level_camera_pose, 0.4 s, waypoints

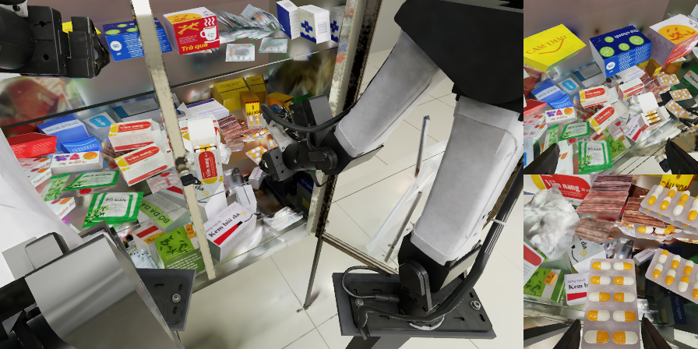R 22 448 507, -48 63 61, 78 0 62, 50. L -256 152 380, 3 52 86, 100 1 -4, 92. Camera 482, 0 70 72, 100 0 0
R505612377452563561578500562050 L436538345503552586600501496092

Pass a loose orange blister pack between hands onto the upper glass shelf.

R508607371448564557571495570046 L437538345505549587599511488092
